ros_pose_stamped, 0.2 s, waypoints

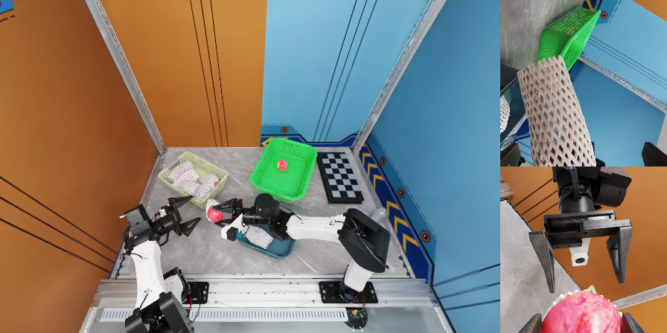R 201 167 219, 8 99 -9, 50 4 87, 59. L 236 258 202, 65 -74 -18, 46 20 86, 94. Camera -135 50 879, 65 0 -76, 0 -100 0
right_pose: {position: {x: 0.2015, y: 0.1673, z: 0.2188}, orientation: {x: -0.215, y: -0.705, z: -0.660, w: 0.147}}
right_gripper: {position: 0.0589}
left_pose: {position: {x: 0.2362, y: 0.2583, z: 0.2019}, orientation: {x: 0.630, y: 0.439, z: 0.071, w: 0.636}}
left_gripper: {position: 0.0940}

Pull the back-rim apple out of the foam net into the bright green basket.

right_pose: {position: {x: 0.1994, y: 0.1573, z: 0.2428}, orientation: {x: -0.115, y: -0.720, z: -0.659, w: 0.186}}
right_gripper: {position: 0.0183}
left_pose: {position: {x: 0.2382, y: 0.2503, z: 0.2159}, orientation: {x: 0.614, y: 0.457, z: 0.030, w: 0.643}}
left_gripper: {position: 0.0938}
